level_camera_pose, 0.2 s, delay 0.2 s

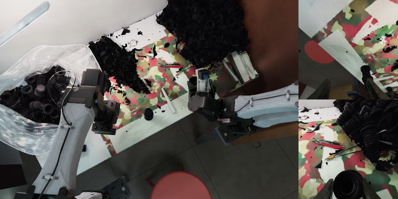R 186 759 305, -22 48 85, 97 -1 26, 44. L -121 681 122, 21 98 -7, 11 5 99, 58. Camera 798, 0 96 29, 100 0 0
R546690326478548585597499526044 L470670281521598493511505599058

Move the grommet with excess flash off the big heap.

R546689326477547585597500526034
